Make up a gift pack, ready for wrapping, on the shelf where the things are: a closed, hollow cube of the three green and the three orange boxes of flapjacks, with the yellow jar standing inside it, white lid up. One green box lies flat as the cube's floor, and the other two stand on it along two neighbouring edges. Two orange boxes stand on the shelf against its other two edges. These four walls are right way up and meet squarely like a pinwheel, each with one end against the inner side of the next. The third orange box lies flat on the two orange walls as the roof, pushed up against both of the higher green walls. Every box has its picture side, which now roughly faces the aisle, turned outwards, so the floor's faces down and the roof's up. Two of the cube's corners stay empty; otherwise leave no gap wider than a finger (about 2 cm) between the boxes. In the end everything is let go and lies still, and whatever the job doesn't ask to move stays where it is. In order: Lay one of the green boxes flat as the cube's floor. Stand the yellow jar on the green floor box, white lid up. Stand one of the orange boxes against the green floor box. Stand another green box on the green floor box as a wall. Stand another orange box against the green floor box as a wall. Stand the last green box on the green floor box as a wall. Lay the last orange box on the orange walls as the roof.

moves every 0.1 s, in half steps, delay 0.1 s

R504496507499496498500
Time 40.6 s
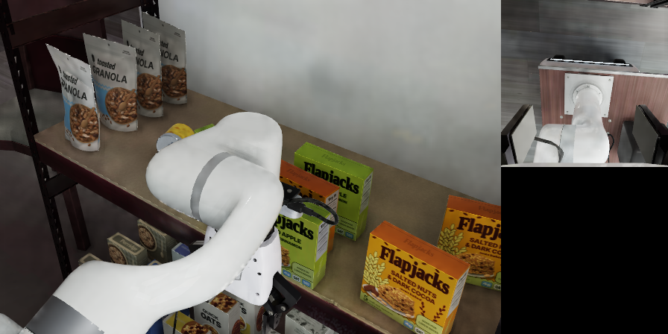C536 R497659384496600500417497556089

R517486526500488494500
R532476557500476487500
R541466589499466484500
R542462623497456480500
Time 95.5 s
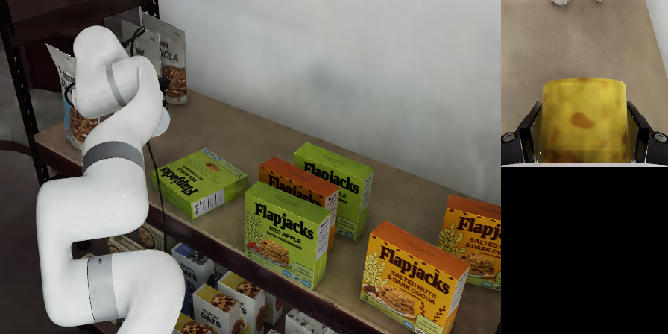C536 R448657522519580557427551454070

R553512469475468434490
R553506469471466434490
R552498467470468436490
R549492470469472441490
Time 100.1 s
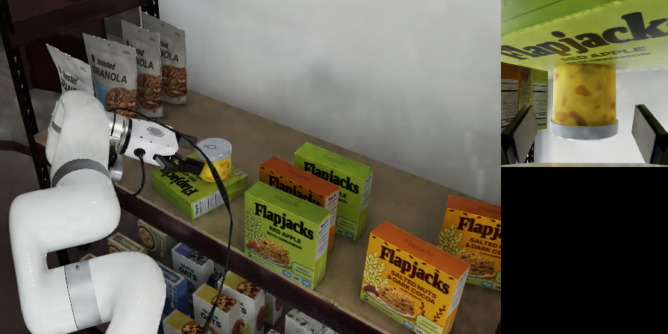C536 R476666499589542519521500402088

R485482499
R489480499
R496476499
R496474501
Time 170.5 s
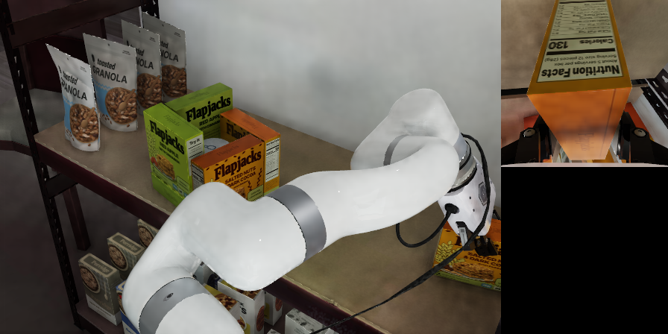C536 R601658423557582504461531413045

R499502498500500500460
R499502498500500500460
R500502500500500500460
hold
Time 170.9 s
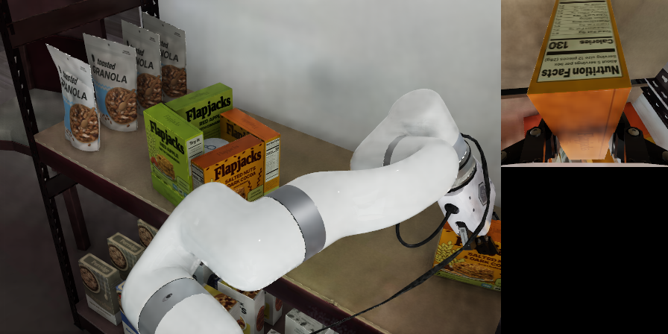C536 R601658423557582504461531413041

R500490500
R500480500
R503474501
R501472502
R501482502
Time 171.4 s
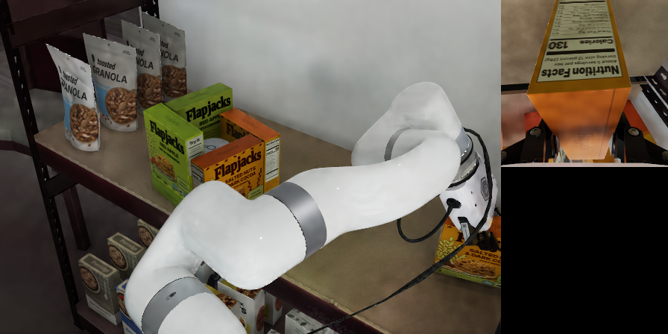C536 R601655423556583503461530413041

R501490502
R501496502
hold
R500496500
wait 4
R498498501503502503490
R489498504511508507490
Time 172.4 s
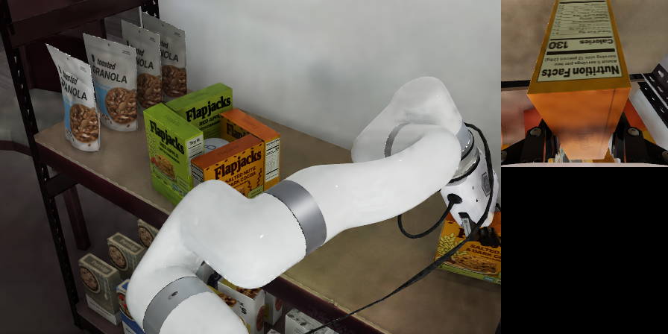C536 R600654423556583504461531413040

R479494507521516512490
R465490510532522519490
R454480514538528525490
R443472520542532530490
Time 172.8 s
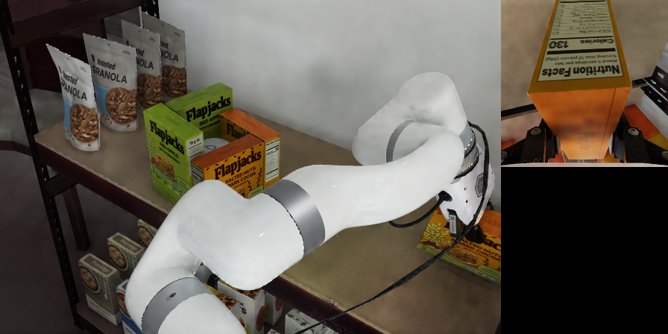C536 R593653426545588515442541430040

R434462529548534534490
R425454534550532540490
R418442537549530543490
R410430540547530545490
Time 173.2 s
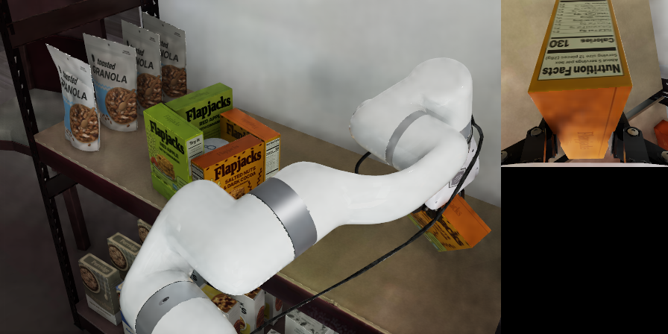C536 R579646433527590535418541459040

R405420537544526548490
R402414534540520548490
R405410531537516546490
R405408524532512544490
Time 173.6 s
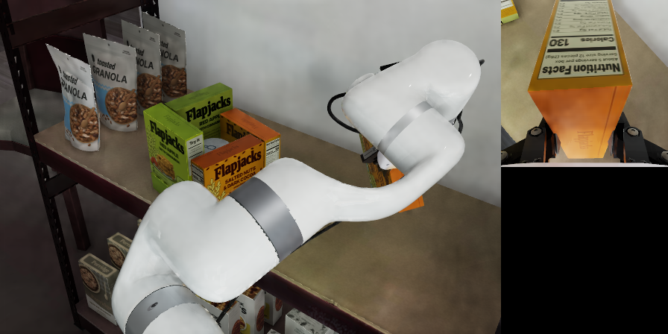C536 R556628442501578563401510488040

R412412515526506540490
R421422510522502535490
R436436505516502528490
R450452502511500519490
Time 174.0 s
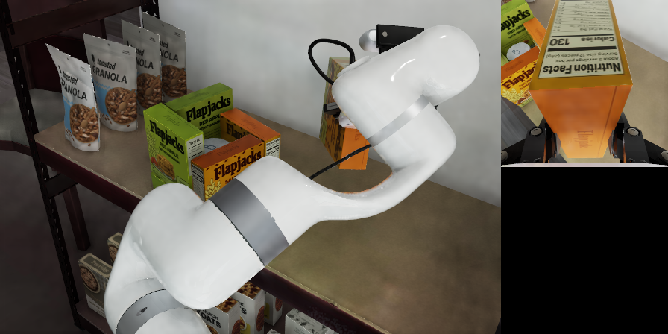C536 R541613445485566574401487492040

R470470500506500511490
R489488499
R496496501
hold
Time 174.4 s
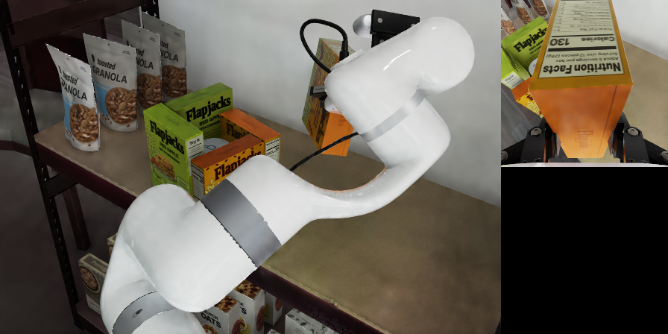C536 R536608445481562576402481492040

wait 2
R494510513499496511490
R478536546497490535490
R461570583491482565490
R444596608481476587490
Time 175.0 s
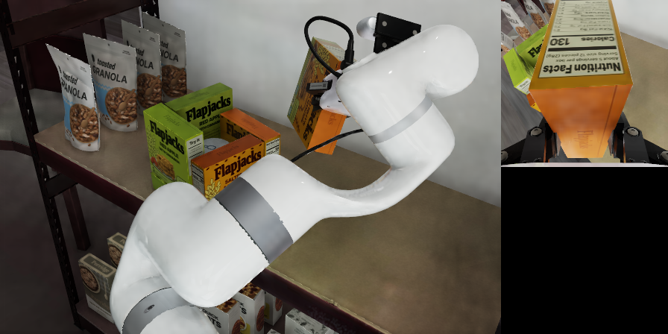C536 R529613454460556573411456485040

R437608617471470601490
R432608608466466603490
R441604592464466597490
R453590571464466584490
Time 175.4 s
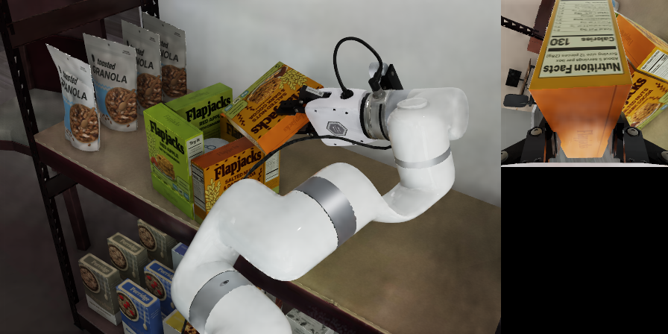C536 R513631475415522548469406488040

R467572552471472563490
R486550532483484537490
R496524512492494513490
R501506502
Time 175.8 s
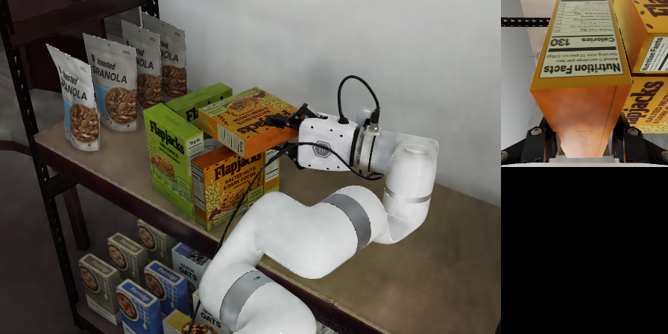C536 R509641482406500535500400500040

hold
hold
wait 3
R491506499501498502490
R481516500
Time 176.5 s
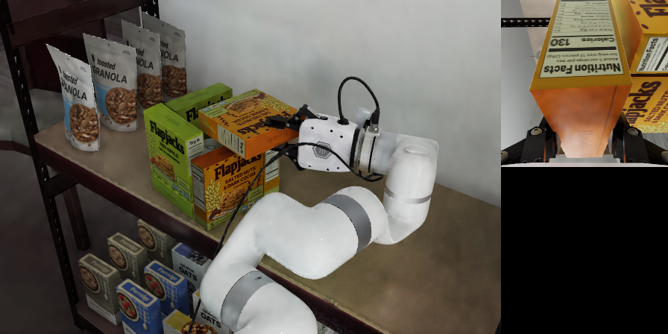C536 R509641482406500534500400500040

R482518502500496500490
R485512501
R492512501
R496510499
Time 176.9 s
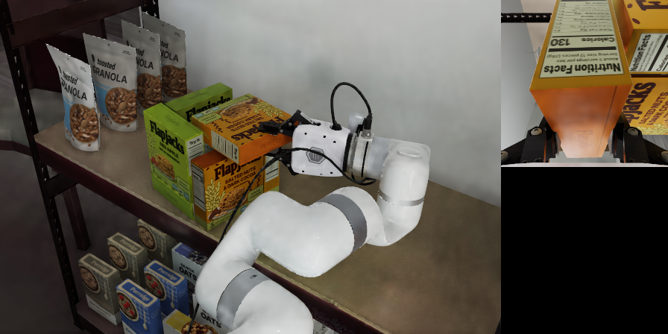C536 R505644482405500532500400500040

R499502498500500500525
R500500500500500500525
R500500500500500500522
R500500500500500500507
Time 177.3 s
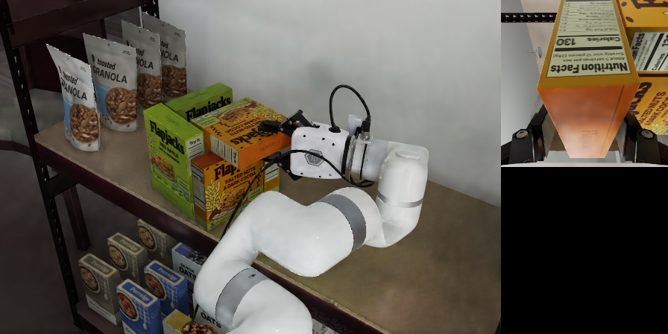C536 R505645482405500532500400500059

hold
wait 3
R506500494
R514500485
R517500481
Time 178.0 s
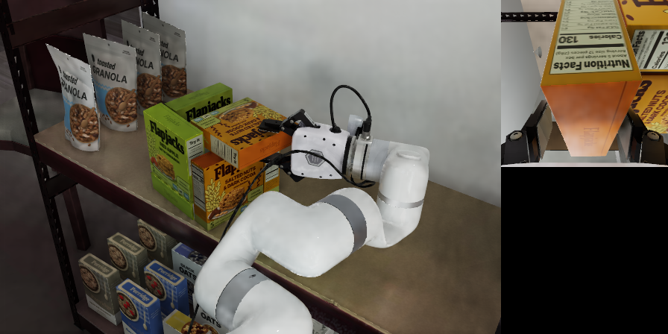C536 R506645481405500532500400500063

R517500481
R515500482
R517502481
R515500482
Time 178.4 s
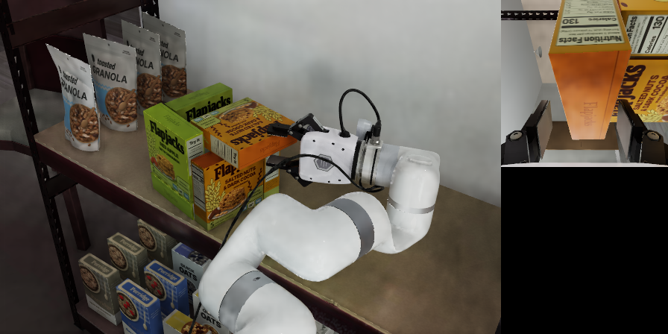C536 R510645476405500532500400500063

R517500481
R514500480
R517500481
R508500493500516500460
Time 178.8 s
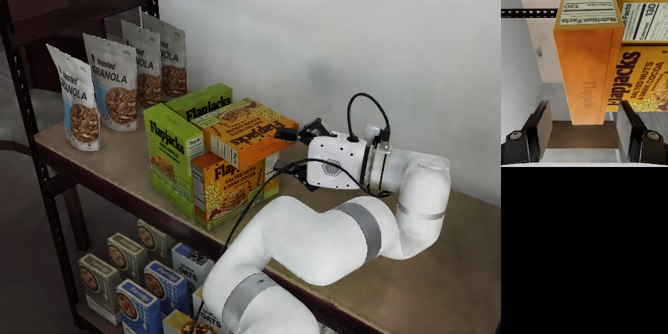C536 R513645472405500532500400500063

R499502504500532500460
R487492498500534500460
R486488496499534498466
R489492499499536498477
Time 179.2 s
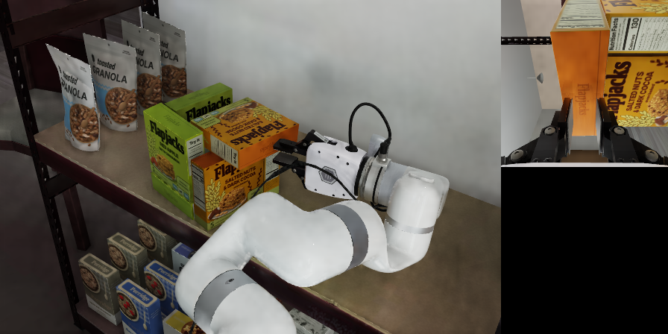C536 R514646474417500555500400500009

R487492500502534499491
R485492499502534499500
R487494500500534500500
R480492503500518500500
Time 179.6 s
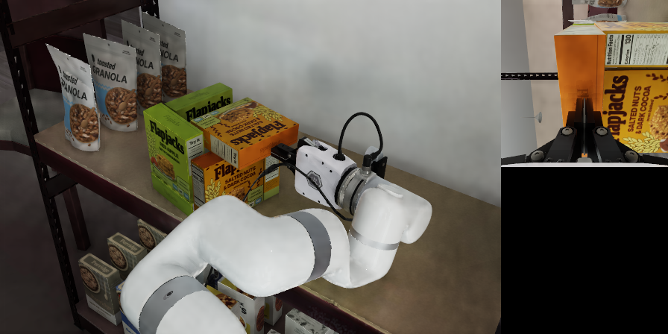C536 R513646476435500576500400500000

R477494508
R484498514
R486500515
R486500515
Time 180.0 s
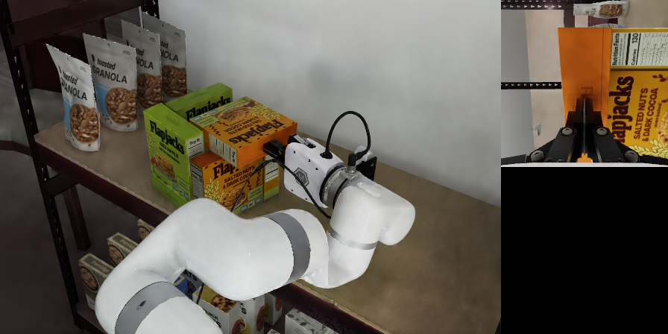C536 R509645478436500577500400500000

R487500517
R485502518
R484502516
R484502516
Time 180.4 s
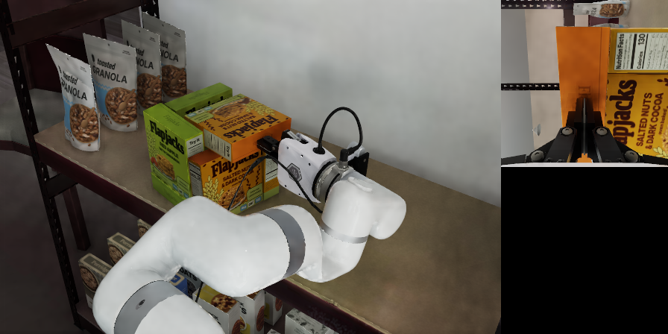C536 R506645481436500577500400500000

R485502518
R486502515
R488502515
R491500511
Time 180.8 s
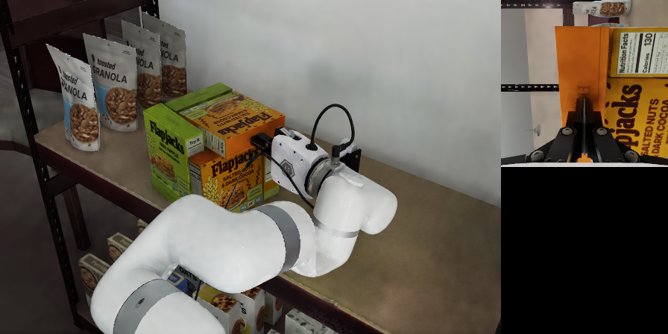C536 R504645485436500577500400500000

R494500508
R498500505
hold
R506496494500500500540
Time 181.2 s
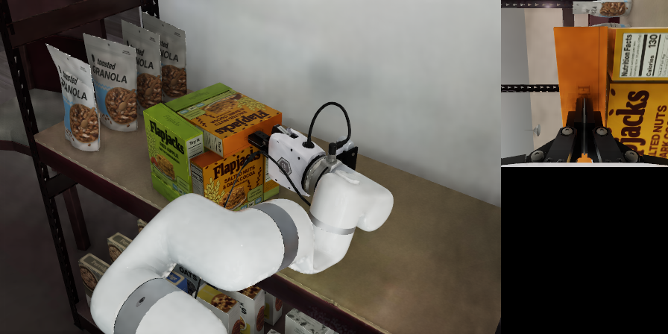C536 R503645486436500577500400500000

R512492485500500500540
R512488481500500500540
R510486480500500500540
R506484481499500498540
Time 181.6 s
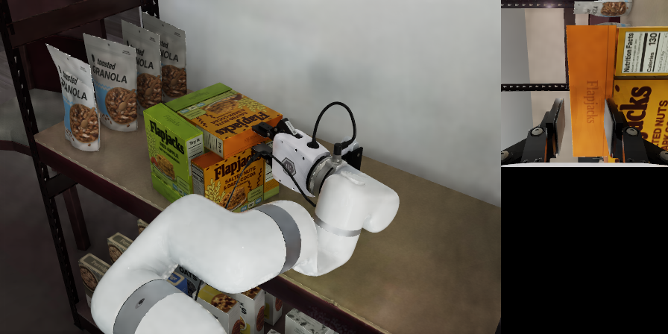C536 R505643482435500576500400500051

R500482481501500497537
R496480482502500499522
R496480482500500500510
R495480480
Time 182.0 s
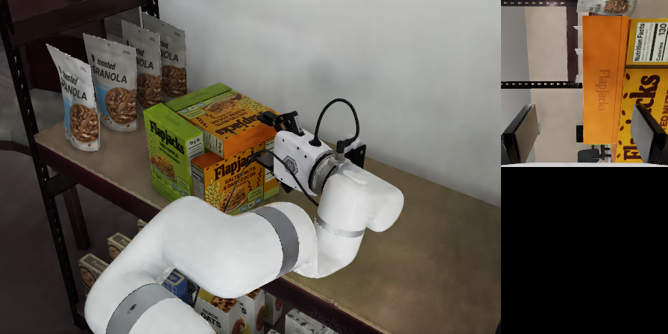C536 R505640479435500576500400500086

R493480481
R493482481
R493482481
R498488488
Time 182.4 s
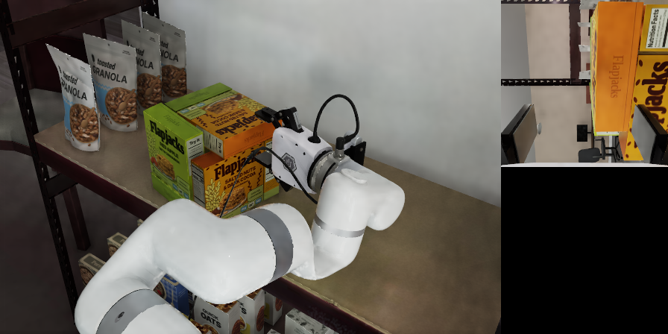C536 R504636476435500576500400500087

R499494496
hold
hold
R509490489502504499500
R526466459506512494500
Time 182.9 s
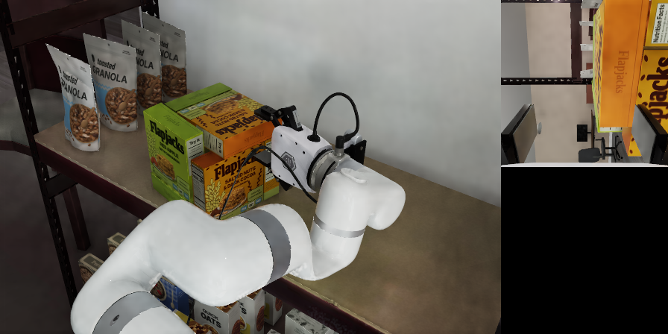C536 R504635474436500577500400499087

R545434423514524485500
R551412391518532479500
R543404373519536476500
R528412372519536475500
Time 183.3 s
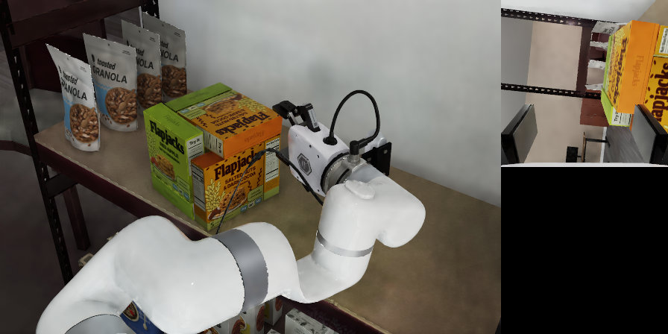C536 R514623458451498587489401492087

R513426383516534473500
R502446408512528479500
R494468445506516487500
R495488479502506493500
